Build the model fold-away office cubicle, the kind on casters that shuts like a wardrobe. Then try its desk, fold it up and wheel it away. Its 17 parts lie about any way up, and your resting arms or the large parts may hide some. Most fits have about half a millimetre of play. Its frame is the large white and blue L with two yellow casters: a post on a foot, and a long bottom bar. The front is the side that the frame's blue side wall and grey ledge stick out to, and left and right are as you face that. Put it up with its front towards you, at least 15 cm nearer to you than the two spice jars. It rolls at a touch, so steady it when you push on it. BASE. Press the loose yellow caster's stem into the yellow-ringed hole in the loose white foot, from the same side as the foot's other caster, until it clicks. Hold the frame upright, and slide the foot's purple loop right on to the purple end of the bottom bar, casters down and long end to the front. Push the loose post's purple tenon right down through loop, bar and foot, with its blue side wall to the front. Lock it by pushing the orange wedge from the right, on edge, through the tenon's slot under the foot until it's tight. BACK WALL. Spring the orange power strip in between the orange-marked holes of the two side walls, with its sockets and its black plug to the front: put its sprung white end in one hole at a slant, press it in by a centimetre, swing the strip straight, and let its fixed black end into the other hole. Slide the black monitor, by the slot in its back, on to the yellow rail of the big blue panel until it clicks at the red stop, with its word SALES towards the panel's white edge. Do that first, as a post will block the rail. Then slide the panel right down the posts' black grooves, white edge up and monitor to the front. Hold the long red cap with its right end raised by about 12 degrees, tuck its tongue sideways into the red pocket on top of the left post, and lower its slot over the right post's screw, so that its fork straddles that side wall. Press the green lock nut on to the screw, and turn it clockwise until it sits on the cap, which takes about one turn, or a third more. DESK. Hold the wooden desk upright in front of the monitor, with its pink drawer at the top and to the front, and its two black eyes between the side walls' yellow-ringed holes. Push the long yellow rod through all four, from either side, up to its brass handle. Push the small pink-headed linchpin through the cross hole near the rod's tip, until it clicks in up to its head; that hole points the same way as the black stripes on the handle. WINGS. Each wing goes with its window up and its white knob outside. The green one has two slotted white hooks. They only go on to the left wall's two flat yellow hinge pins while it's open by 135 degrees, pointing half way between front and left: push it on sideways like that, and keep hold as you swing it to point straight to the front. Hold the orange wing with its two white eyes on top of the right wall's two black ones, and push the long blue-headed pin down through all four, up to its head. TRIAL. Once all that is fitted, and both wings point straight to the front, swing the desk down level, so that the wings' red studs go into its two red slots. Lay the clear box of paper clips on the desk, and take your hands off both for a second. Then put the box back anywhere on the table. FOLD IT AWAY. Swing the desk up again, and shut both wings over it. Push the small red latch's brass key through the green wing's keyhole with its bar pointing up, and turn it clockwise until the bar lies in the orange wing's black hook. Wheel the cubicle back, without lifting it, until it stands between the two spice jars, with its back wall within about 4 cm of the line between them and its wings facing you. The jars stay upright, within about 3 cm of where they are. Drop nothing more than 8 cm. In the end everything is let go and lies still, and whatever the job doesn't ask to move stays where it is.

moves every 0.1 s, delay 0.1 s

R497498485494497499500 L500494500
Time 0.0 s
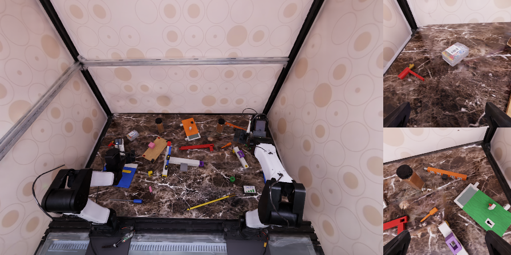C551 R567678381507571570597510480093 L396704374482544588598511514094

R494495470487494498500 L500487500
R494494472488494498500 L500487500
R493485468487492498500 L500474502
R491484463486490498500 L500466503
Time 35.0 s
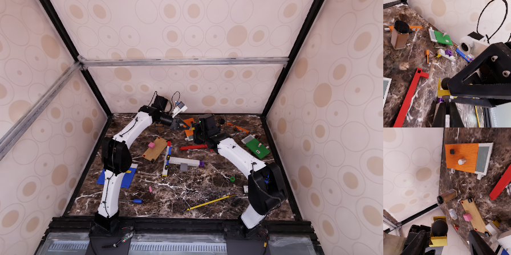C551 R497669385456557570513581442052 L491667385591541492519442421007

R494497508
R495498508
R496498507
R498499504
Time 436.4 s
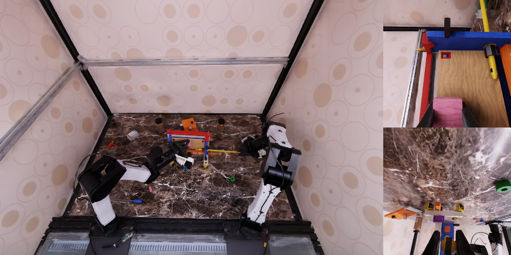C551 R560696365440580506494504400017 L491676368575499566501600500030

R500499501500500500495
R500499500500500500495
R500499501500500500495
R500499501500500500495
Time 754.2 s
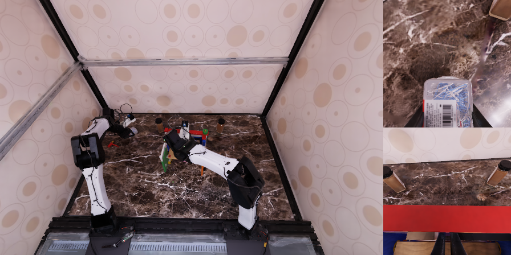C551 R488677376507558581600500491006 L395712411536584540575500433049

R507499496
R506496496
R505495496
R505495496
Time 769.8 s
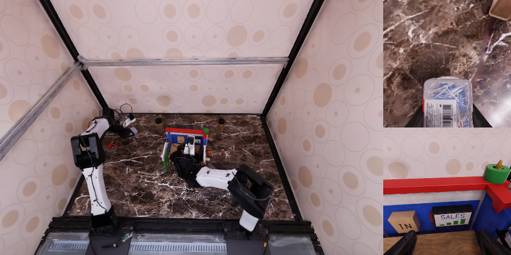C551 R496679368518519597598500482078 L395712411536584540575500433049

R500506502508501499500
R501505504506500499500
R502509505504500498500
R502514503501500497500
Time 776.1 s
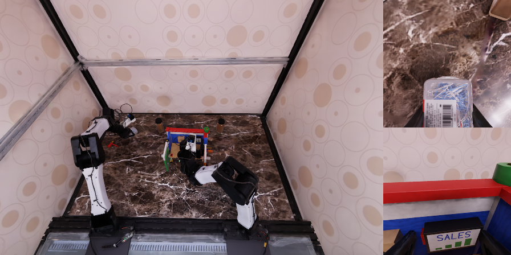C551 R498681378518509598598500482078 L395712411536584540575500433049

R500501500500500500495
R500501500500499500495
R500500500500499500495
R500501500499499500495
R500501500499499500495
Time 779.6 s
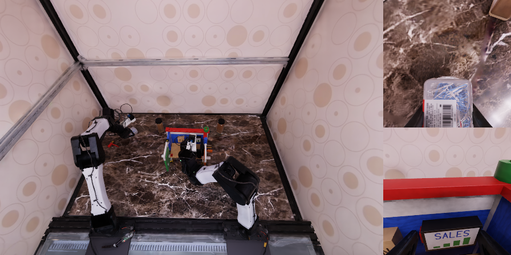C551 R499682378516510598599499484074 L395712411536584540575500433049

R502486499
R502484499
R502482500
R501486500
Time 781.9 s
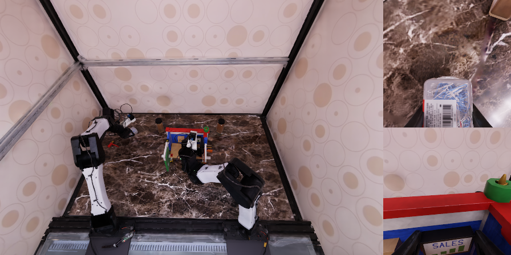C551 R500677378518509598598500482065 L395712411536584540575500433049

R499500500500499501495
R500500500500499501495
R501500500500499501508
R503500500
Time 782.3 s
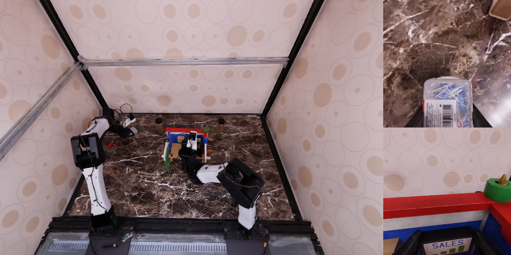C551 R500677378518509598598500482064 L395712411536584540575500433049

R504500499
R504500499
R504500499
R503501500
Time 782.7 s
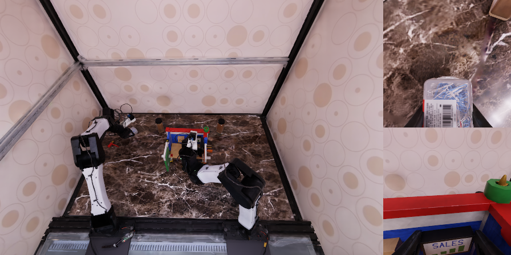C551 R500677378517510598599500483064 L395712411536584540575500433049

R504501500
R503501500
R503501500
R502501500
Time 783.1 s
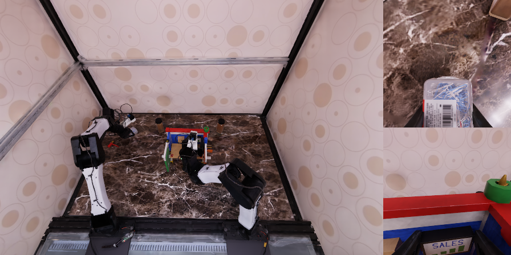C551 R500677378516510598599500484064 L395712411536584540575500433049

R502500500
R502500500
R502500500
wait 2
R504500500
R507500500
R509500500
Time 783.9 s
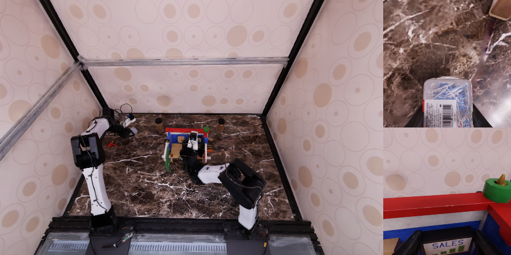C551 R500677378516510598599500484065 L395712411536584540575500433049

R507500500
R505500501
R503500501
R502500500
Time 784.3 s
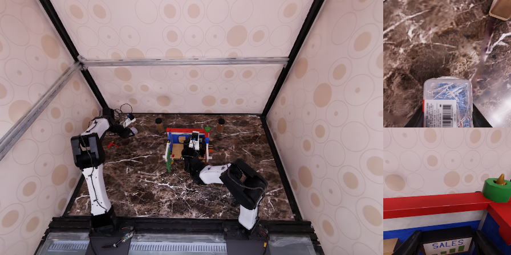C551 R502677378515510598599501484065 L395712411536584540575500433049

R502500500
R502500500
R502500500
R502500500
R502501500
R502500500
R502500500
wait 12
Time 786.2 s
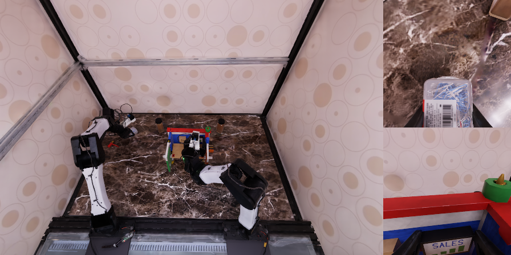C551 R502677378517510598599501483065 L395712411536584540575500433049

hold
hold
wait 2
R499500500500499500514
R499500500500500500505
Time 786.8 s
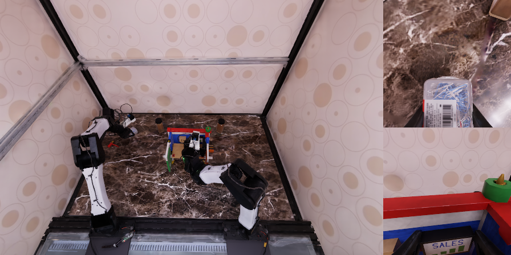C551 R502677378517509598599501483069 L395712411536584540575500433049

hold
R497502500
R495503501
R495503501499497499500
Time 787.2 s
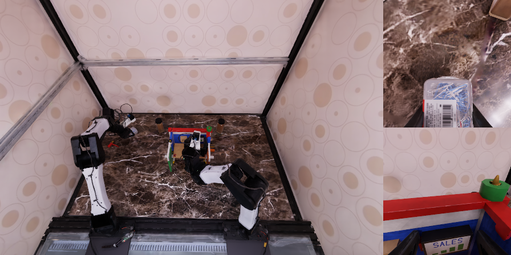C551 R504676378519509598598501481070 L395712411536584540575500433049

R495503501499497499500
R494503501
R495503501
R495502500
R496502500
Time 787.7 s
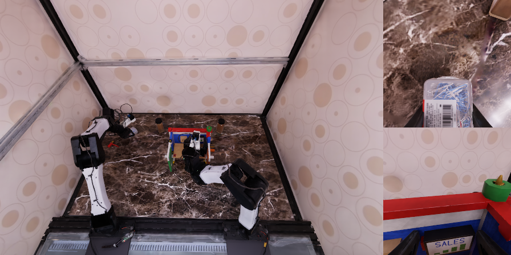C551 R503676378517509598598501483070 L395712411536584540575500433049

R496502500
R497502500
R497502500
R497502500
R497502500
R498502501
R499502501
R499502501
R498502501
R499501501
hold
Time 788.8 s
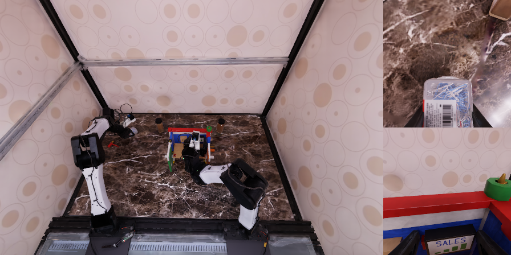C551 R502677378517510598599500483070 L395712411536584540575500433049

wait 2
R499499495 L500506500
R498499490 L500512500
R498499490 L500512500
R499498487 L500515500
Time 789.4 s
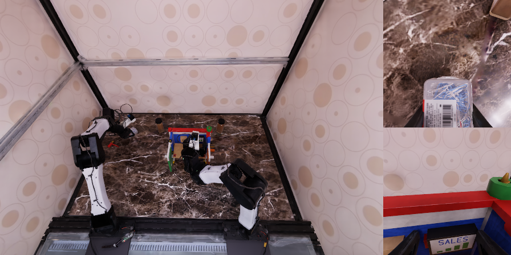C551 R501677377516510598599500484070 L395713410536584540575500433049

R503498486 L500515501
R505498485 L500517501
R506497487 L500517500
R506496488 L500515500
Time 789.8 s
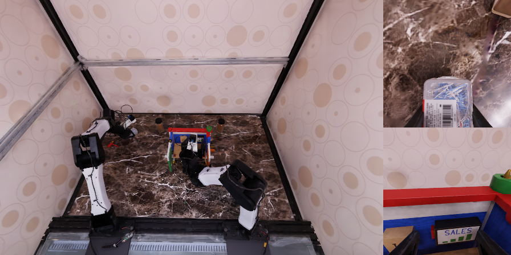C551 R499678375515510598599498485070 L395714411536584541575501433049

R506496487501502502500 L501513499
R506497485 L501512499
R506497485 L500512498
R507496489501503502500 L500511498
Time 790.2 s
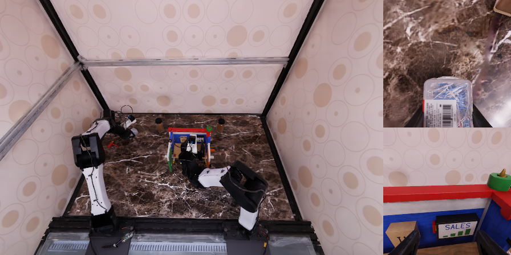C551 R499677372515510598599498485070 L395715411536584541575501433049

R508497492501503502500 L500510499
R508498494500503502500 L501507499
R507497494 L500503500
R507497494
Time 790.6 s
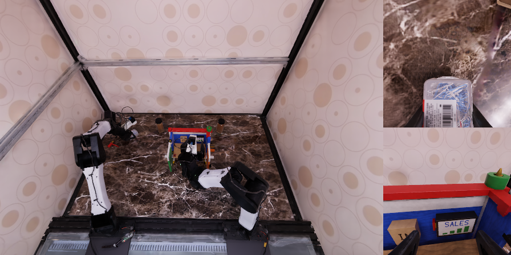C551 R499678372516510598599498484070 L395718410536585539575499433049

R507495494501502503500 L500498501
R506496495
R504500497
R501502498
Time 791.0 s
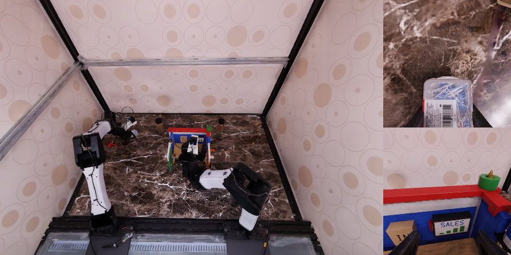C551 R501676371517510598598501483070 L395718411536585540575500433049

R500502499
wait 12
L500501500
L499504500
L499506501
L499508501
L500508501
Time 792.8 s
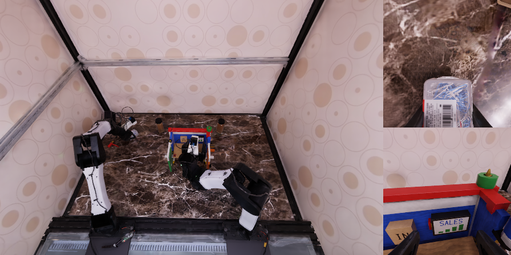C551 R501676370517510598598501482070 L395718411536584540575500433049

L500508500
L500509499
L500509499
L500509498
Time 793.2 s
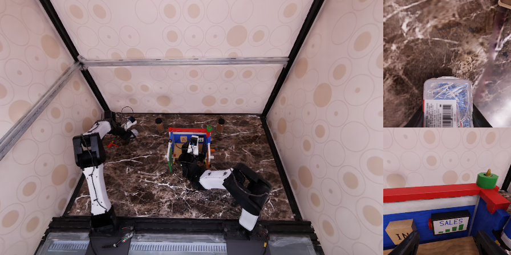C551 R501676370517510598598501482070 L395718411536584541575501433049

L500509498
L500508498
L500507497
L500505497
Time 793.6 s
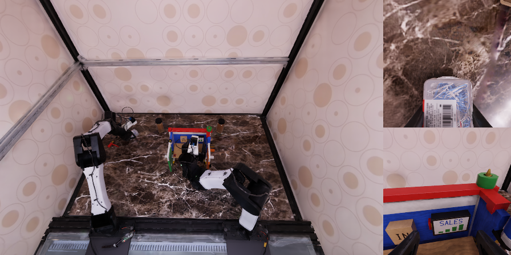C551 R501676370517510598598501482070 L395719411536584540575500433049

L500503498
hold
hold
R494499502493497500460 L500501499500500500518
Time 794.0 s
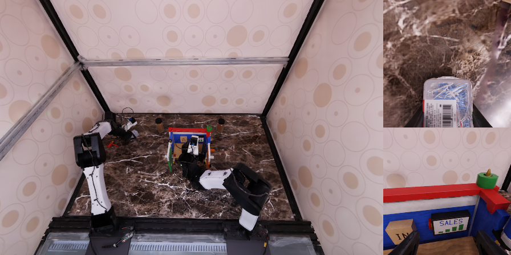C551 R501676370517510598598501482070 L395720411536584540575500433049

R489497503486494501460 L500501499500500500518
R483492505481492502460 L500501499500500500516
R480486505479492504476
R485492502476492503486 L498493496
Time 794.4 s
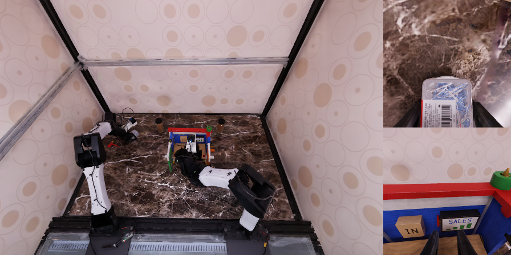C551 R495674372510523597599500490009 L395720411536584540575500433065

R491501498472493501500 L495488494
R494504495471493501500 L492478489
R494501494471494502500 L489469484
R497502494479496501500 L488457480500501499500
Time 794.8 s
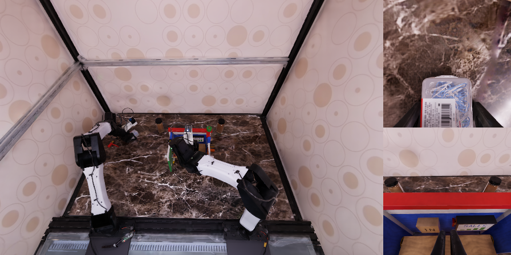C551 R491671373502546589600501498005 L394720409536585539575499433065

R500507494486498499500 L490447480502502499500
R502514494491499498500 L508445482505508495500
R502510498494500498500 L525449482507512491500
R501503501 L532460483506514489500
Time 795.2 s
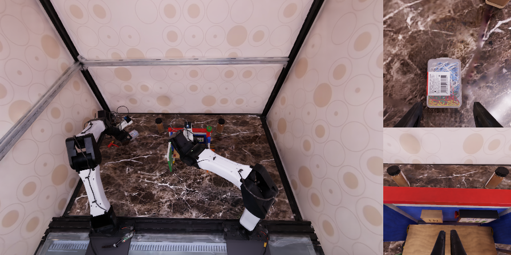C551 R491673371500556583600500500005 L393708404539583539572499431065

R500501502 L537465483506515487500
R500498503 L542463484507517486500
R499495503 L541463485508516487500
R500495503 L544458484509516487500
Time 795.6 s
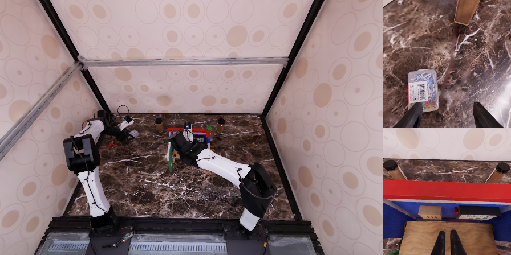C551 R491674371501558582600499500005 L402704400553577536563493422065

R500496502 L545456484510517486500
L540459485509515487500
L541460484509516486500
L543460482508517486500
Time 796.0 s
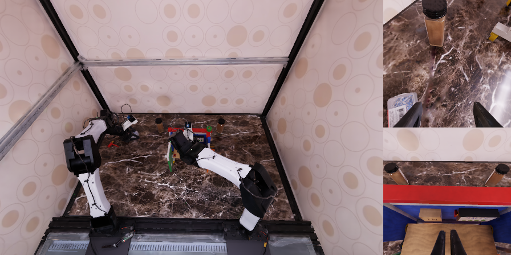C551 R491673371501557582600500499005 L412697397566568532551492414065

L539462483508515487500
L542459482508516486500
L543457481509516485500
L538459482508515486500
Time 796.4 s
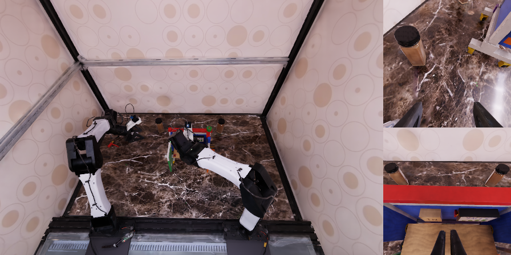C551 R491673371501557582600500499005 L423692393577559525537491407065

L540457481509515485500
L540456481509516485500
L537456482509514486500
L538454482509515485500
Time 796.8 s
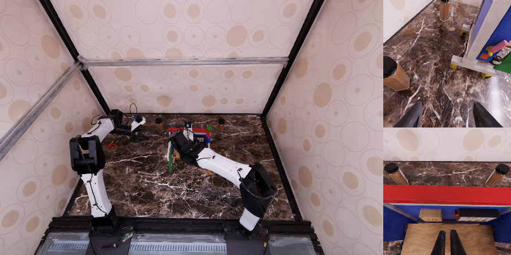C551 R491673371501557582600500499005 L435687389586548516522492403065

L537454483509514485500
L535454484509514485500
L525463487507510488500
L521469488505508489500
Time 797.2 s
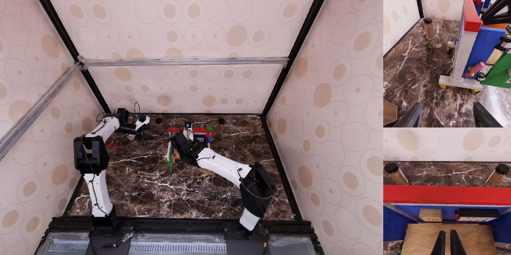C551 R491673371501557582600500499005 L444679385592538507509497400065

L519475490503506491500
L520477490503506492500
L520478491503506492500
L516478492503505493500
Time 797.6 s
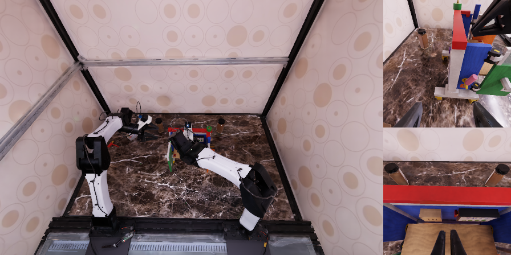C551 R491673371501557582600500499005 L449677383594533503504498400065

L513479494503504493500
L512480495503504494500
L513480495503504494500
L513481495504504494500
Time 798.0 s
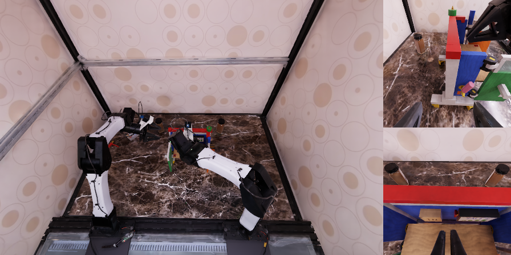C551 R491673371501557582600500499005 L452676382595531500501499400065

L511482496503503495500
L508483497503502495500
L505484498502501496500
L504484497502501496500
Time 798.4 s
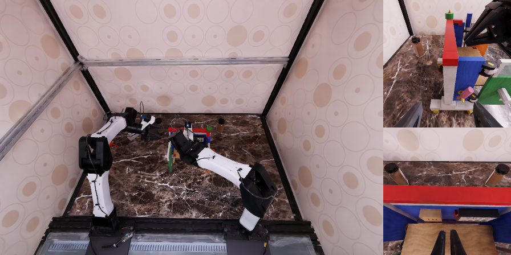C551 R491673371501557582600500499005 L454675382596529499499501400065

L504485496501501496500
L504485496501501496500
L503486496501501497500
L502488496
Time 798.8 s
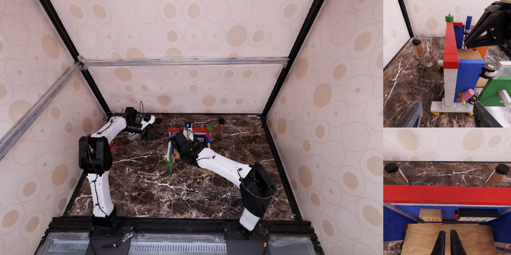C551 R491673371501557582600500499005 L455674382596527499499501400065

L501489497
L500493498
L500497499
hold
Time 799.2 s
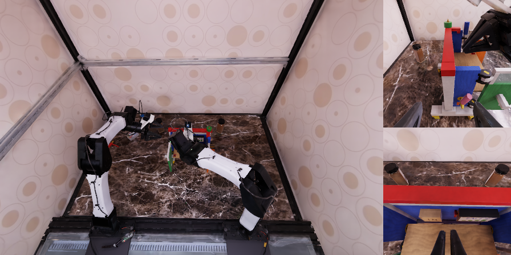C551 R491673371501557582600500499005 L455671381597526499498503400065

hold
hold
hold
hold
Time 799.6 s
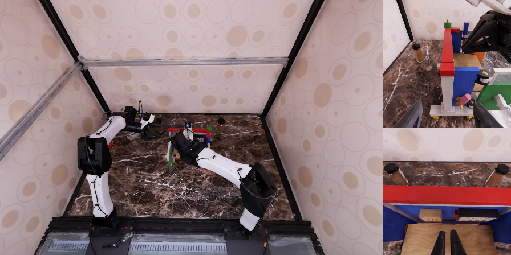C551 R491673371501557582600500499005 L455671381597526499498502400065

L509502501500501500473
L516504501499501500473
L517505501499501500486
L516507501
